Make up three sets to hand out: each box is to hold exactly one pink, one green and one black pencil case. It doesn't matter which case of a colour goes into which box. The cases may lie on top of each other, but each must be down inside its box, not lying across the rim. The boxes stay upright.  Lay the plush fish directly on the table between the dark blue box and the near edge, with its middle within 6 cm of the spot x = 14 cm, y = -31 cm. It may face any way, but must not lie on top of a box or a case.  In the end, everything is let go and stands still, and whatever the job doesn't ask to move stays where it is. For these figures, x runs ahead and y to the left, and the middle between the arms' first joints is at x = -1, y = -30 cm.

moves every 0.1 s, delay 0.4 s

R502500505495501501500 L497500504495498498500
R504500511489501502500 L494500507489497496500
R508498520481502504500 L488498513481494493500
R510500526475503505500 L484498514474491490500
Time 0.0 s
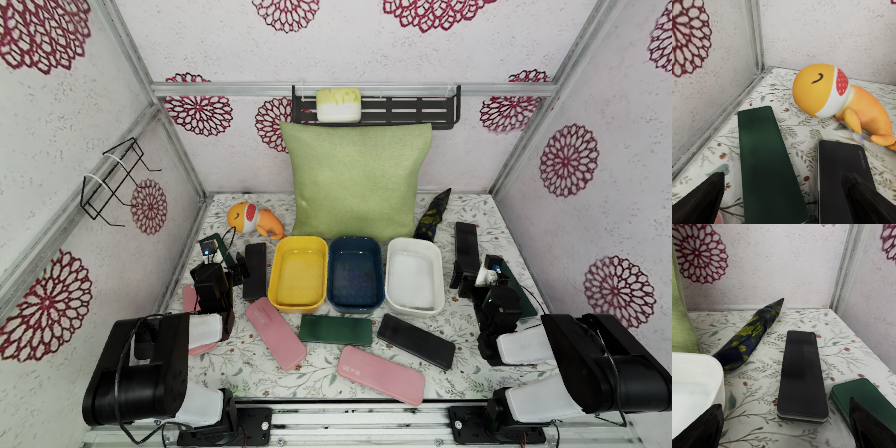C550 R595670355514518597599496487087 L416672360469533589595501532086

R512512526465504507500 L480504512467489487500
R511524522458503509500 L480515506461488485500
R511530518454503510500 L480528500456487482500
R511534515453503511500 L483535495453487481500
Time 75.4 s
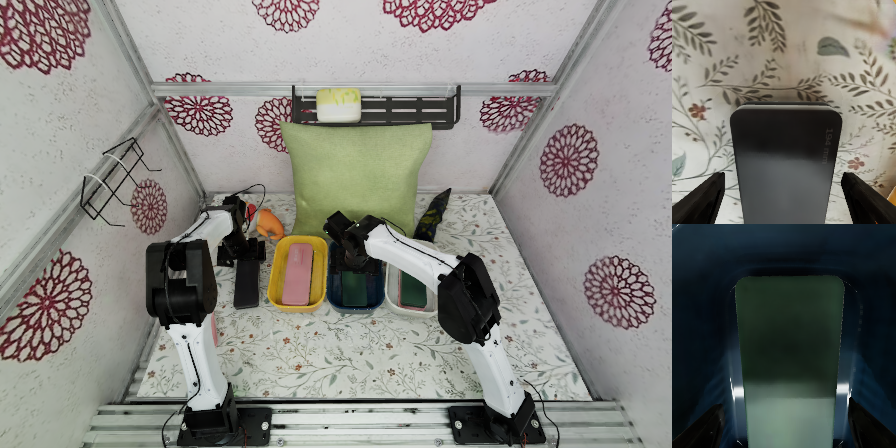C550 R511681358499597523600502498085 L428692368498600508599501515086

R581483490512496500500 L500519499
R579482491513495500500 L500516499
R578481490513495500500 L500514499
R578482489512494500500 L500512498
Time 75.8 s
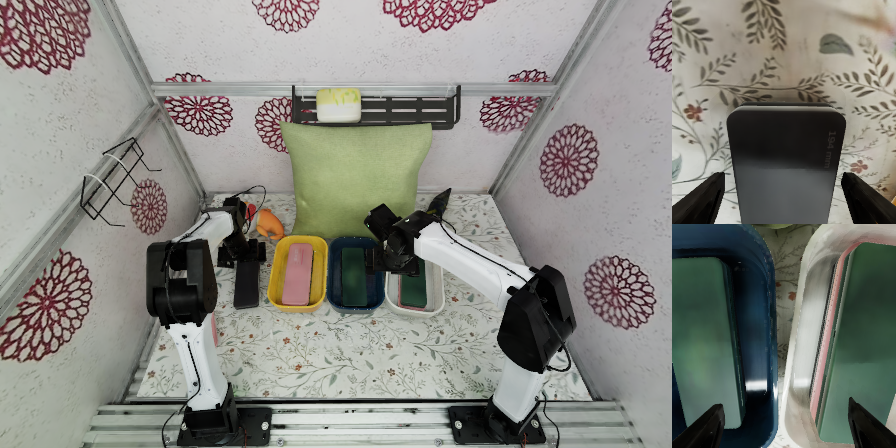C550 R538670349502597524600499496085 L428693368498600508599501515086

R578484488512493499500 L500512498
R573486488510492499500 L500512498
R566488487509491498500 L500512498
R549490491508490498500 L500512498
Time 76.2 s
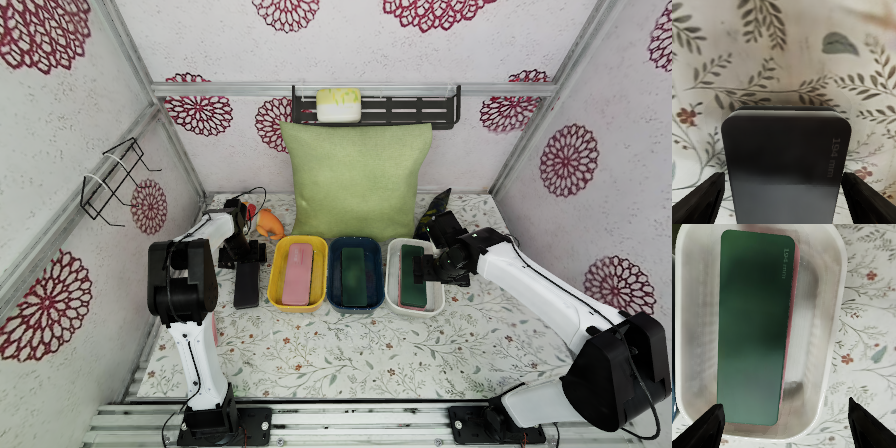C550 R566666342501595530600501494085 L428695368498600508599501515086

R536493493507490498500 L500511498
R517494497506491498500 L500511498
R506495501505492498500 L500512498
R500495502505494498500 L500511498
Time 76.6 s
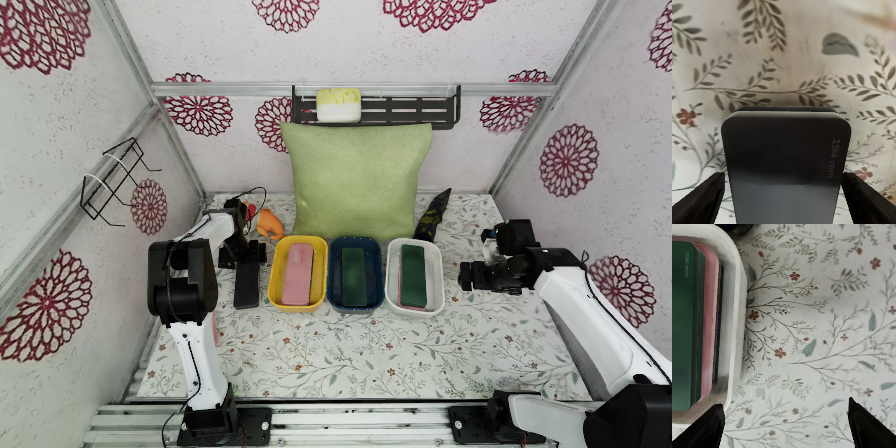C550 R592663337501593536600502493085 L428695368498600508599501515086

R501496502504497498500 L500512498
R502496502504499498500 L500512498
R502495502504499498500 L500512498
R502495503504500498500 L500511498
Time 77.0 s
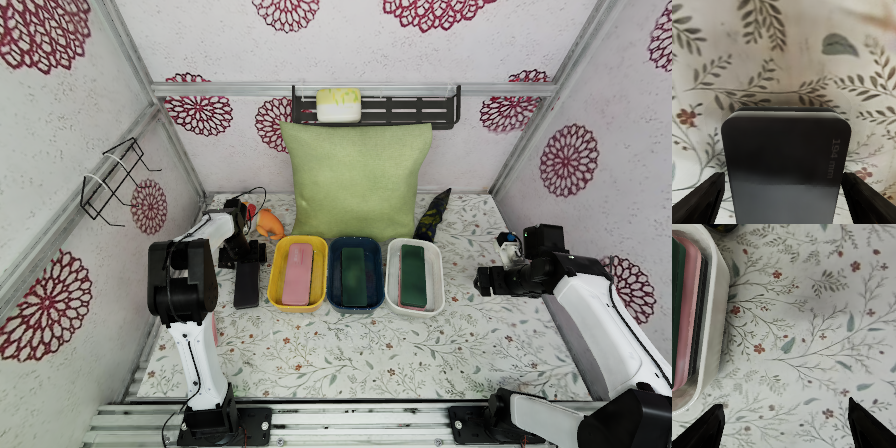C550 R598663335498592538600502499085 L428695368498600508599501515086

R502495502504500498500 L500511498
R502495502504500498500 L500510497
R502495502504500499500 L500508498
R502495502504500498500 L500507498
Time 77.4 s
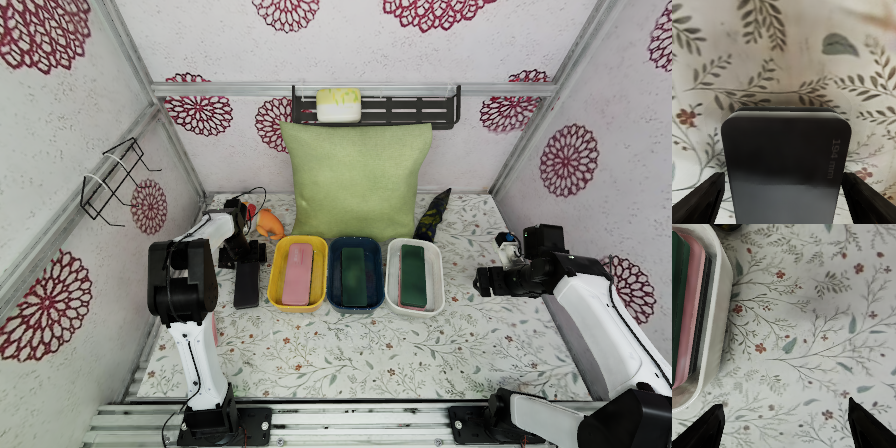C550 R598663335498592538600502501085 L428695368498600508599501515086

R502495503504500498500 L500507498
R503495502504500498500 L500507498
R503495502504500498500 L500507498
R503495502504500498500 L500506498
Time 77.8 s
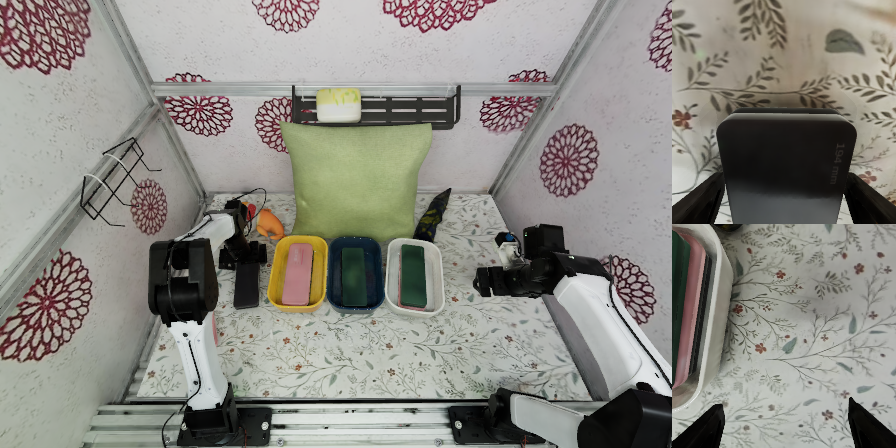C550 R598663335498592538600502501086 L428696368498600507599501515086

R503496502504500498500 L500506499
R502495503504500498500 L500506499
R502496502504500498500 L500506498
R503497502503500499500 L500506498
R503497502503500499500 L500506498
R502497502503500499500 L500506498
R502497502503500499500 L500506498
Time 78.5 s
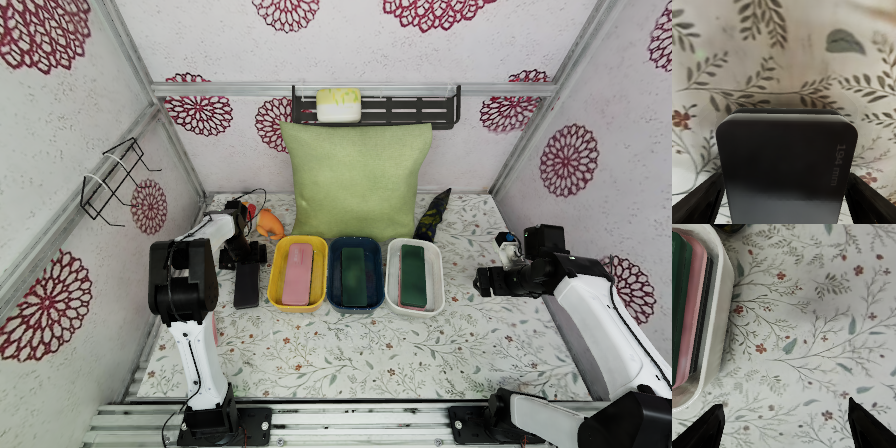C550 R598662335498592539600502502086 L428696368498600508599501515086

R502497503503501499500 L500506498
R502497503503501499500 L500505498
R502497502503501499500 L500505498
R502497502503501499500 L499505498
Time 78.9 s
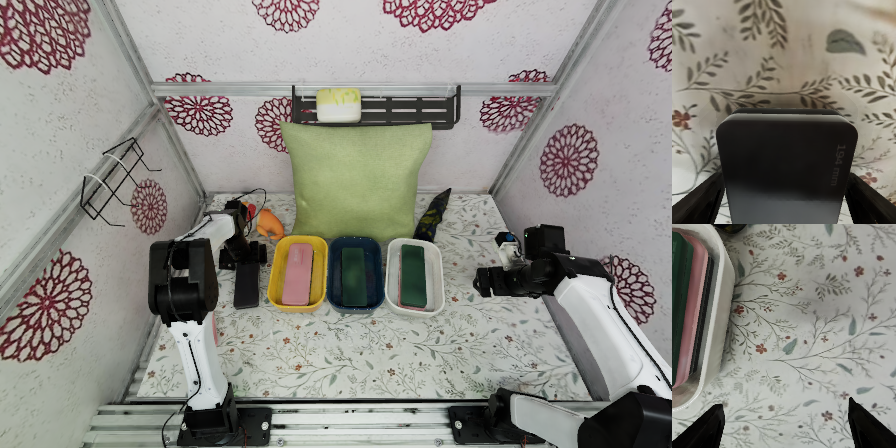C550 R597662335498592539600502502086 L428696368498600508599501516086

R502497502503501499500 L499505498
R503497502503501499500 L500505498499500500473
R503497502503501499500 L500505498499500500473
R503497502503501499500 L501505498499500499485
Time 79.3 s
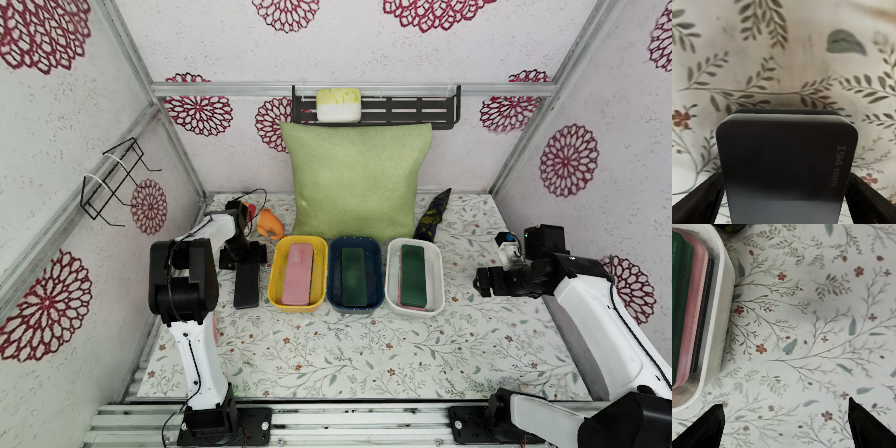C550 R597662335498592539600502502086 L428696368497600508599502516086

R502497502503501499500 L501505498498500499490
R502497502503501499500 L501505498498500499490
R502497502503501499500 L501505498498500499490
R502497502503501499500 L501505496
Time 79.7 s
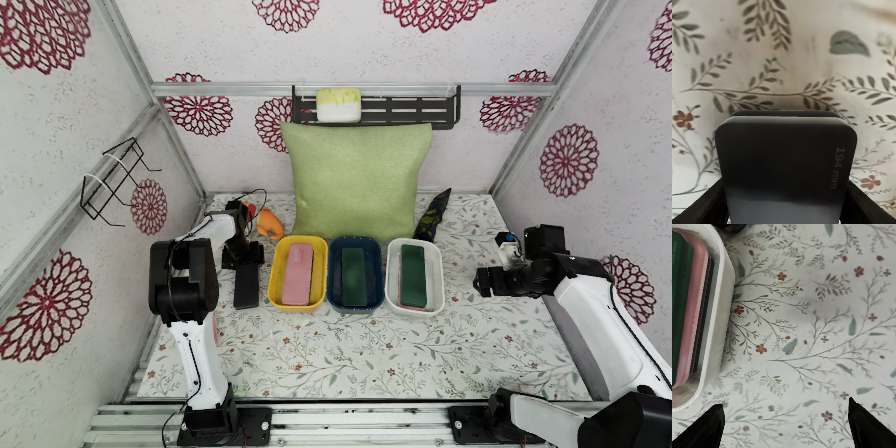C550 R597662335498592539600502502086 L427697368496600508599502516069

R502497502503501499500 L501505494497500499490
R502497502 L501493490495500499490
R502498502 L501480487493500498490
R502499502 L501459489494500498490
R502499502 L501439492496500499490
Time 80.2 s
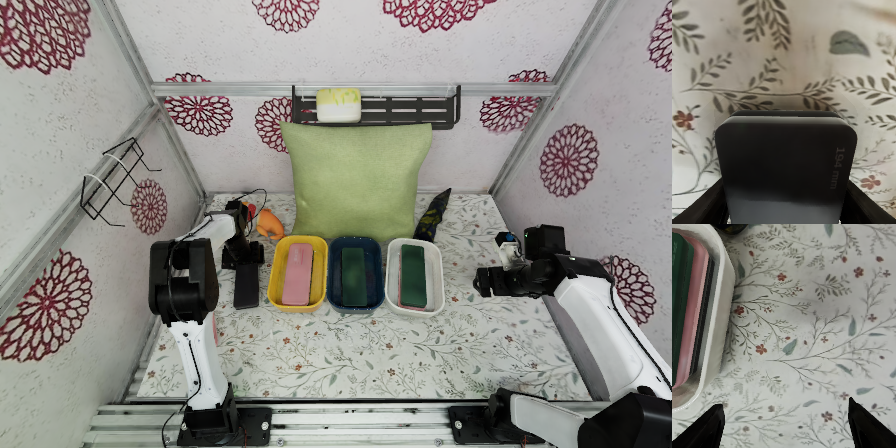C550 R597662335498592540600502502086 L427697368496600508599502516069

R502499501 L501427495
R502499501 L501422493
R502499501 L501430495501500499490
R502498501 L501438498504500499490
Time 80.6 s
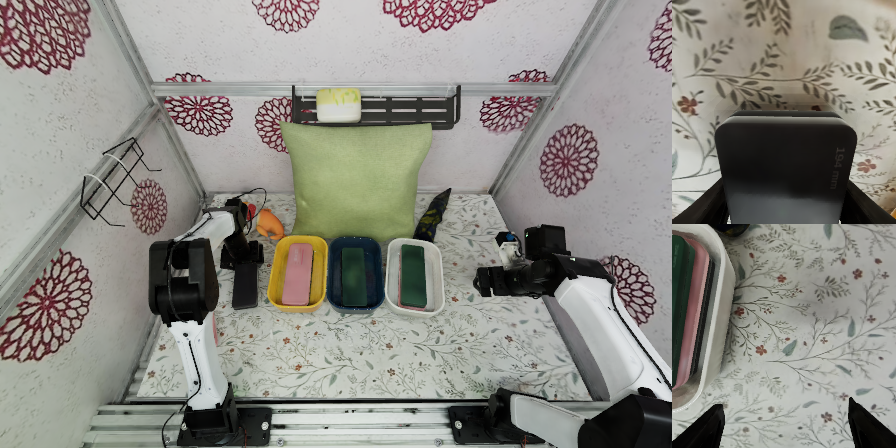C550 R597662335498592540600502502086 L428693367497600504599502516069

R502498501 L501457495
R502498501 L501470493
R502498501 L501477493
R502498501 L501477495
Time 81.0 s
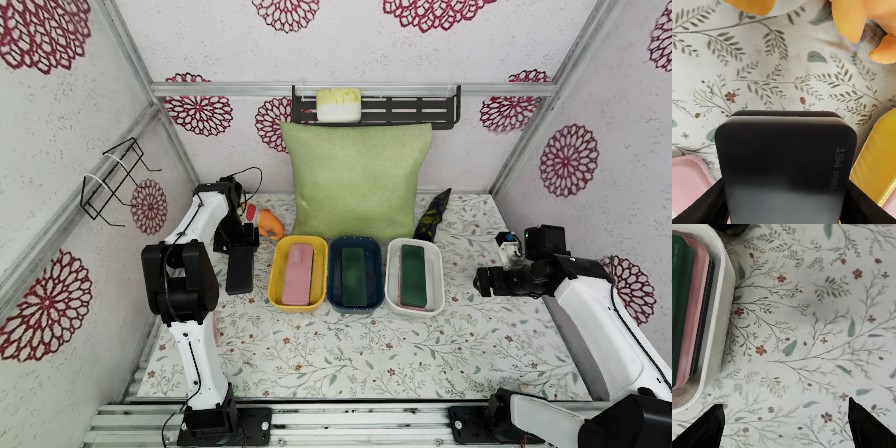C550 R597662335498592540600502502086 L427676370497600505599502516070

R502499501 L500477497503500500490
R502500501 L500477498503500500490
L500477498504500500490
L500478499504500500490
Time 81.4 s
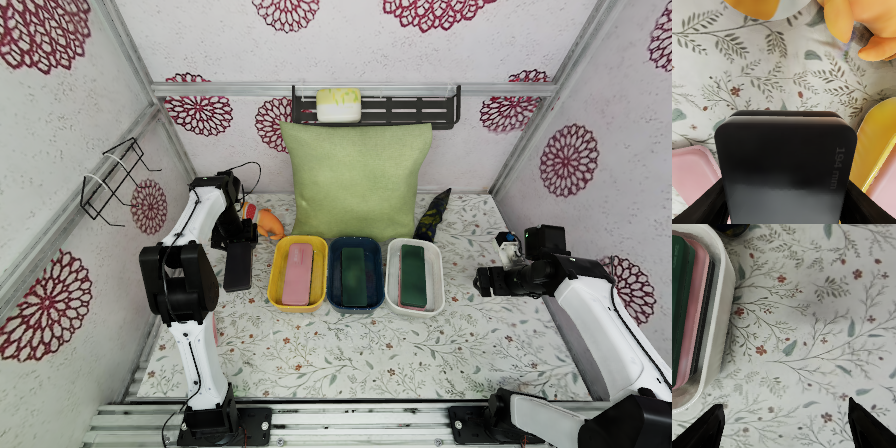C550 R597662335498591541600501502086 L428672369497600504599502516070

L500479498504500500490
L500479498504500500490
L500479498504500500490
L500479498504500500490
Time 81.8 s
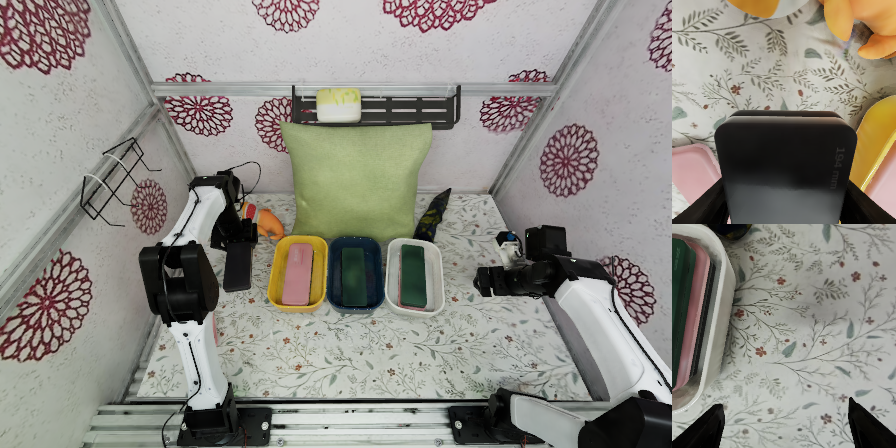C550 R598661336498591542600501502086 L428672369497600504599502516070

L500479498504500500490
L500480498503500500490
L500483499
L500490500
L500496500
L500498500
